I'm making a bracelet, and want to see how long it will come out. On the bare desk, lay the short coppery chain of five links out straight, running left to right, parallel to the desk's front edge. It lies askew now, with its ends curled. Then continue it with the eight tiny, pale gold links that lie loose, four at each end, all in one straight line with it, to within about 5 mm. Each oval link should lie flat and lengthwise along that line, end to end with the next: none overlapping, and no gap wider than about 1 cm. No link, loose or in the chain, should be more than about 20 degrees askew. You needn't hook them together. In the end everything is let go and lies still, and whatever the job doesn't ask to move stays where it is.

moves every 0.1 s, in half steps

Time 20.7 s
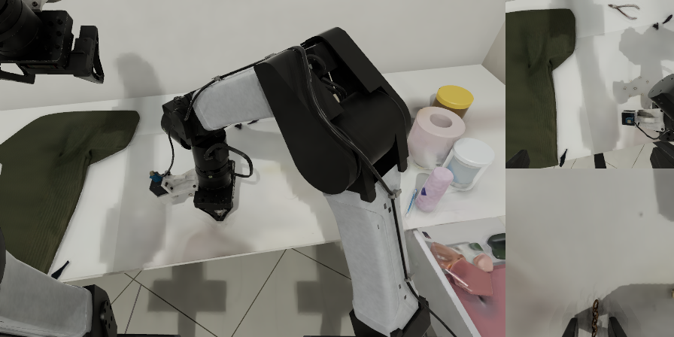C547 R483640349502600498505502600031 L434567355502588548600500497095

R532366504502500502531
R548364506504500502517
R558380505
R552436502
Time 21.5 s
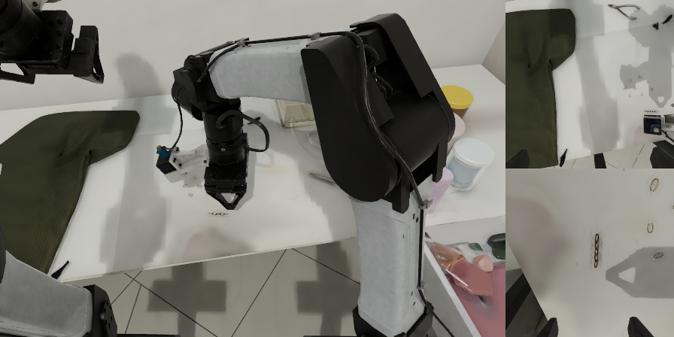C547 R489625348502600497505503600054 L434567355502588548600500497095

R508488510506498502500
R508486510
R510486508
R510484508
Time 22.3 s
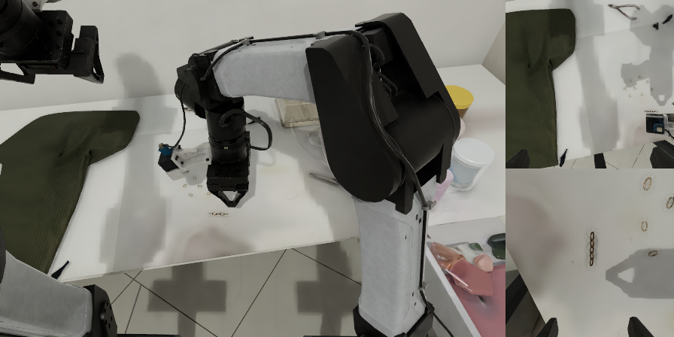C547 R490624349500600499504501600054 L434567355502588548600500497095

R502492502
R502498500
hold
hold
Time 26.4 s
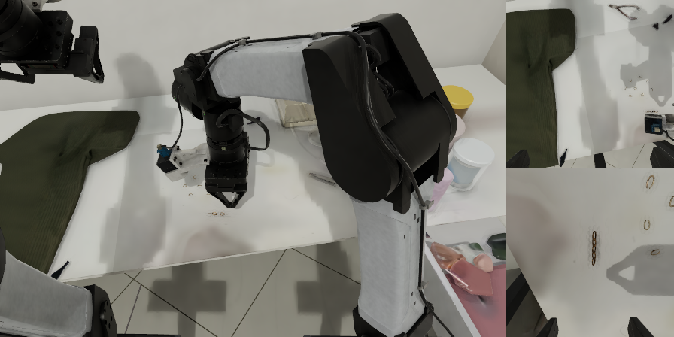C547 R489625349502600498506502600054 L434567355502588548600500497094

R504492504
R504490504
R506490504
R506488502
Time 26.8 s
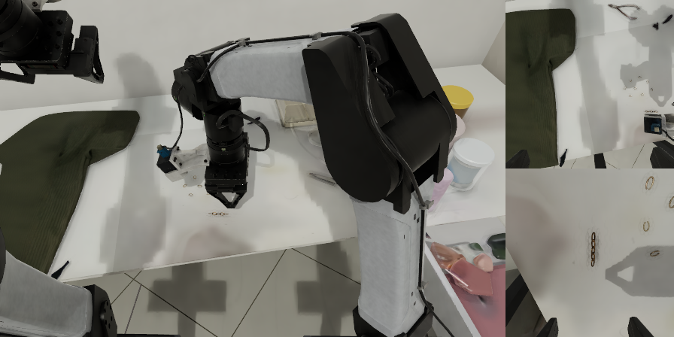C547 R489625349502600498505501600054 L434567355502588548600500497094

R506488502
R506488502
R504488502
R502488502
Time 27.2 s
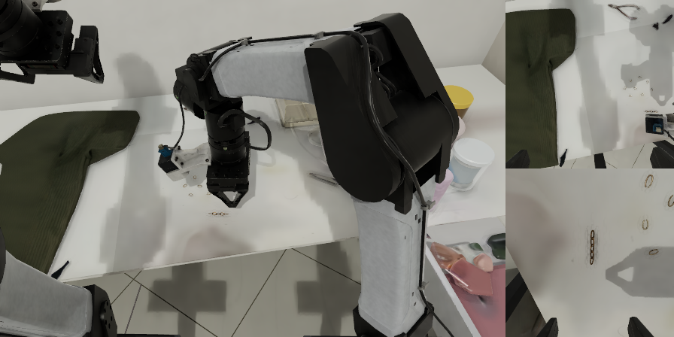C547 R490624349502600499504501600054 L434567355502588548600500497094

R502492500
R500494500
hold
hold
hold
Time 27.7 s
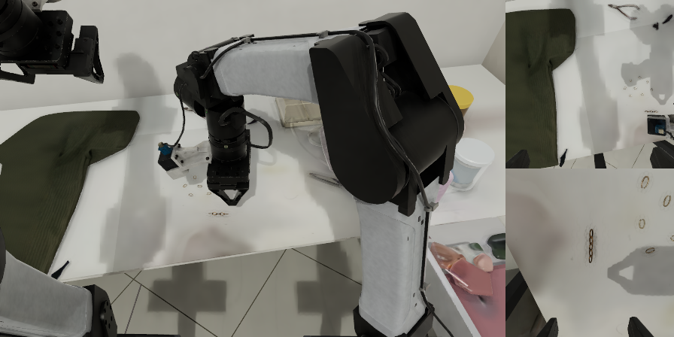C547 R490624349501600500504500600054 L434567355502588548600500497094

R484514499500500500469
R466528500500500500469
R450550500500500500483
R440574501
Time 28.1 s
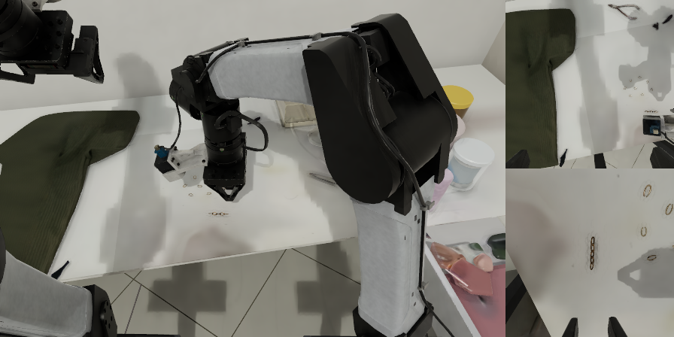C547 R487626349501600500503500600024 L434567355502588548600500497094

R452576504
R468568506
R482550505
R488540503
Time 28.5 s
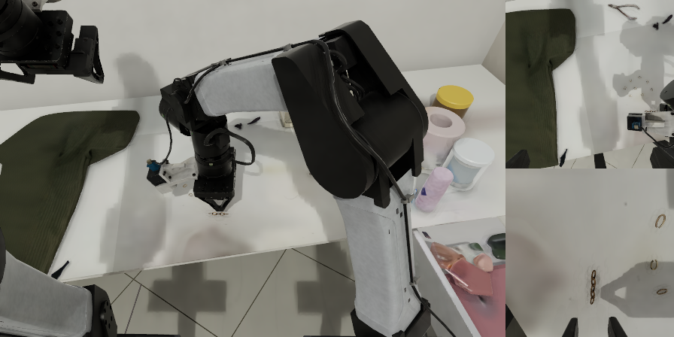C547 R483633349501600500503500600024 L434567355502588548600500497094

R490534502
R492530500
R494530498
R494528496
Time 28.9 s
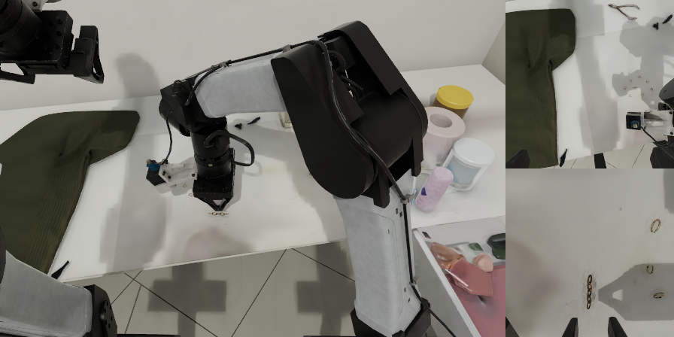C547 R483634350500600501503499600024 L434567355502588548600500497094

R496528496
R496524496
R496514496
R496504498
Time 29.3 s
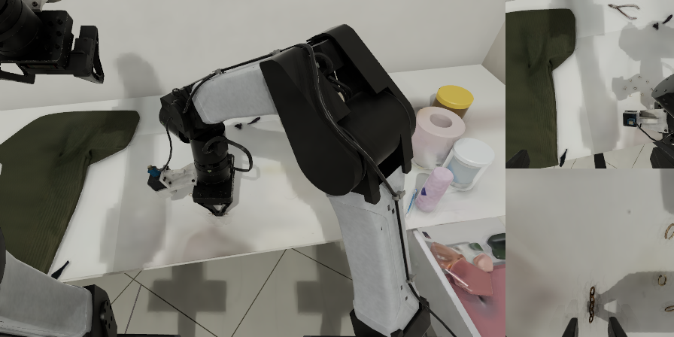C547 R482637350502600499504500600024 L434567355502588548600500497094

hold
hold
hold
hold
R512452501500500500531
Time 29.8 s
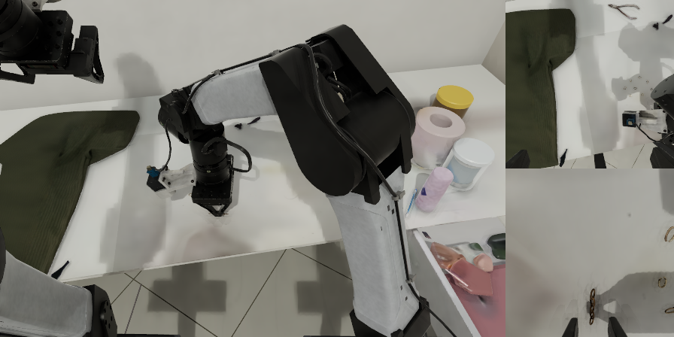C547 R482637349502600499504500600031 L434567355502588548600500497094

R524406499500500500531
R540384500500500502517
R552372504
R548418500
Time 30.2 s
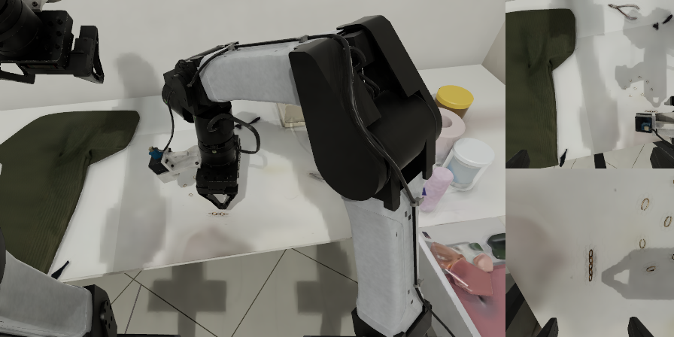C547 R487625350501600500506500600054 L434567355502588548600500497094

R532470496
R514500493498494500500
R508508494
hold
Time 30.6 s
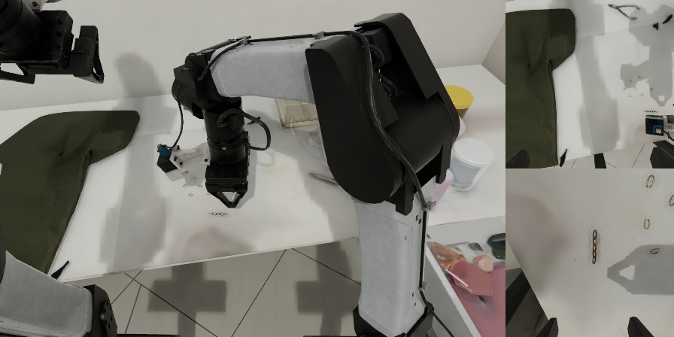C547 R490624349502600498505501600054 L434567355502588548600500497094

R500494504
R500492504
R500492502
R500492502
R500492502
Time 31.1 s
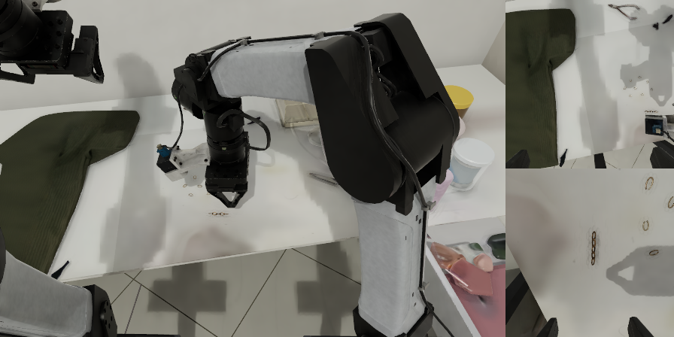C547 R489624349502600499505501600054 L434567355502588548600500497094

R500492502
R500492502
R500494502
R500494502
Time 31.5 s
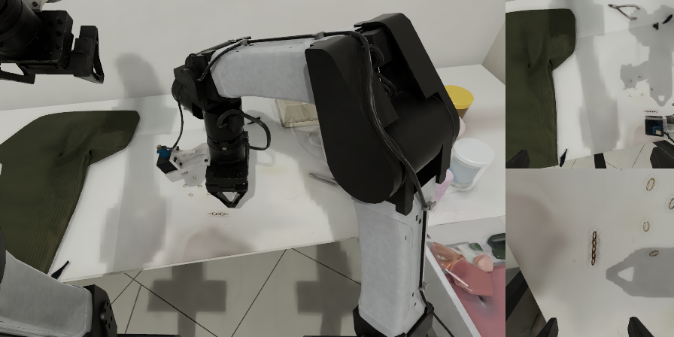C547 R489624349502600499503501600054 L434567355502588548600500497094

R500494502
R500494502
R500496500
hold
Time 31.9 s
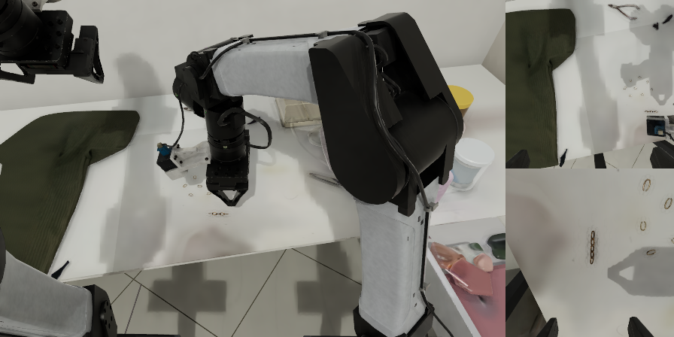C547 R489624349501600500504500600054 L434567355502588548600500497094

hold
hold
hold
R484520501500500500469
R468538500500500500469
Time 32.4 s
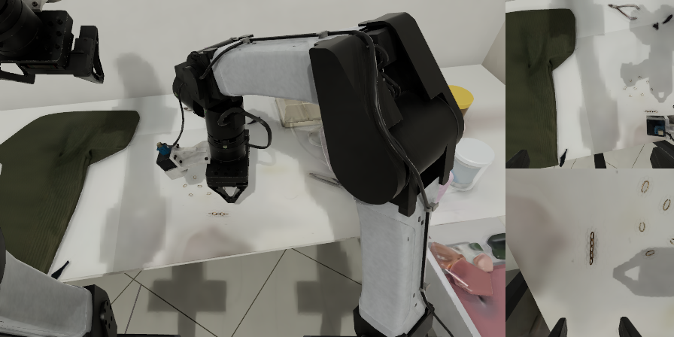C547 R489624350500600500504500600033 L434567355502588548600500497094

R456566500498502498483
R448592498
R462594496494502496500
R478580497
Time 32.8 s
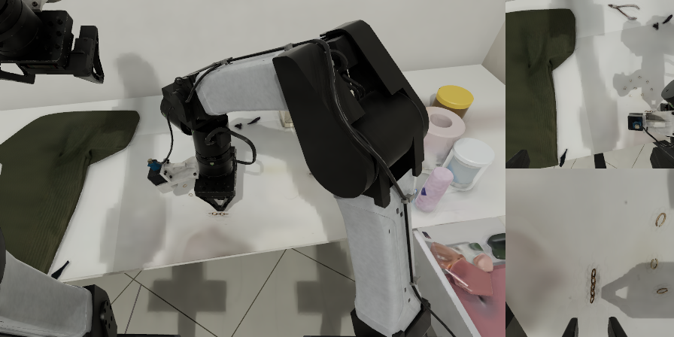C547 R484634349501600499503501600024 L434567355502588548600500497094

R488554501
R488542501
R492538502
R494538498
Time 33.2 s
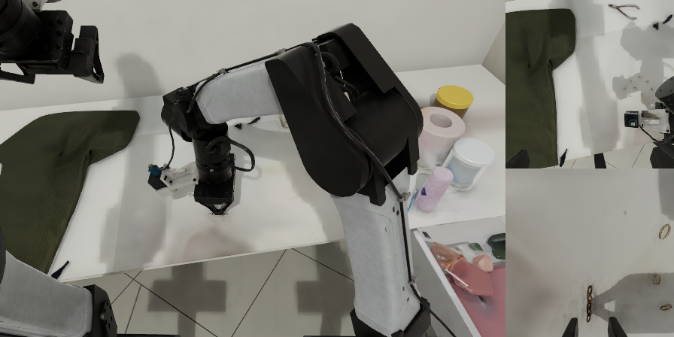C547 R482637350499600501503499600024 L434567355502588548600500497094

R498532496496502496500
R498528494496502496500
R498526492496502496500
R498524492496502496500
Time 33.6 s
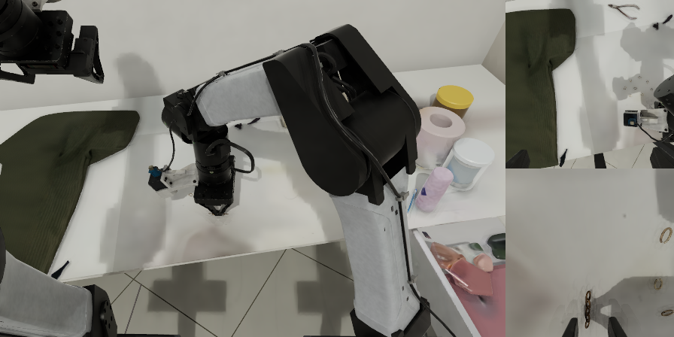C547 R482638350499600501504499600024 L434567355502588548600500497094

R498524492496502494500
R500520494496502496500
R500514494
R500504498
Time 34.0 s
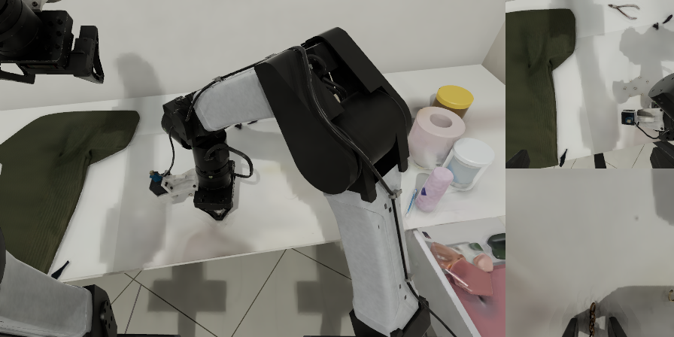C547 R482641350501600499505501600024 L434567355502588548600500497094

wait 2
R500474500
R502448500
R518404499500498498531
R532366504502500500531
